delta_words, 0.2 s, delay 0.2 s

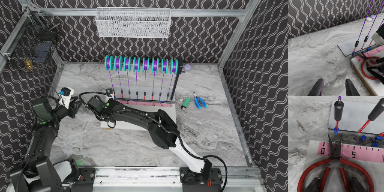R -164 838 470, -2 78 63, 100 -1 4, 46. L -320 739 460, 45 37 81, 87 0 -49, 32. Camera 921, 1 83 55, 100 -1 0

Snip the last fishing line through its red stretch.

R up 5 near 16 tipnear 1 ccw 1 close 1 L right 0 close 1
